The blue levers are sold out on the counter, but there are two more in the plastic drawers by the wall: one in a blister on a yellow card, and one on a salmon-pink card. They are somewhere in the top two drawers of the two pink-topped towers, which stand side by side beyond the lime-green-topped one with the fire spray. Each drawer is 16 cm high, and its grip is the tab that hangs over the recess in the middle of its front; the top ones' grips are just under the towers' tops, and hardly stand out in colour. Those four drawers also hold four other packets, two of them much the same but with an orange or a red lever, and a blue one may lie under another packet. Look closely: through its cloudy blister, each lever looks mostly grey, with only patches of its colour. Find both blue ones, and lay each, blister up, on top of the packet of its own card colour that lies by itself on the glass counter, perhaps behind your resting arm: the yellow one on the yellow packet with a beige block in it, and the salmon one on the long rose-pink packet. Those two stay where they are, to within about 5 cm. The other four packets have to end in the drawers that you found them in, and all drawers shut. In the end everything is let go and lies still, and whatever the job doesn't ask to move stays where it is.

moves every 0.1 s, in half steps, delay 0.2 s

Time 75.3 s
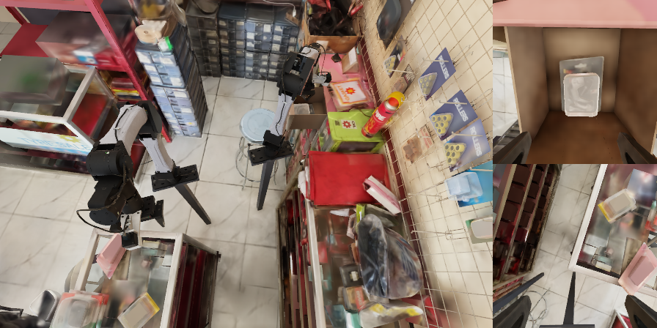C565 R425683280512587453404498473092 L575746460523597502500502400084

L501496502
L501496502
L501496502
L501496502
L501496502
L501496502
L501496502
hold
L501496502
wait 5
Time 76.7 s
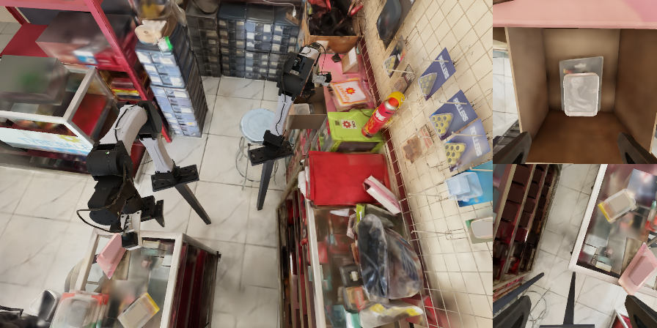C565 R425683280512587453404498473092 L575746460523597502500503400084

L497522490498500496500
L496546480496500493500
L496570480496500493500
L501586484497500495500
L508582498501502493500
L511582503501500493500
L508582502497500495500
L506570494495500496500
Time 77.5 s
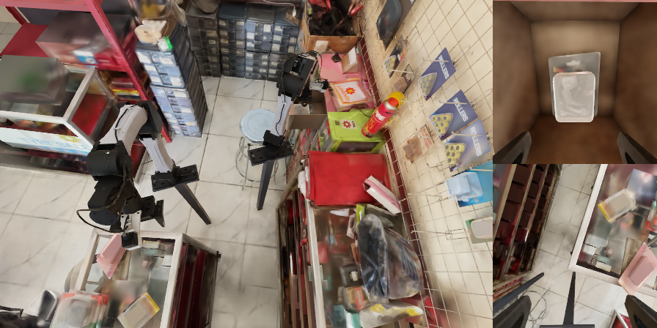C565 R425683280512587453404498473092 L574755457523597503500503400084

L504564491494500497500
L503560489494500497500
L501562488492500498500
L500562487490500498500
L499560485490500498500
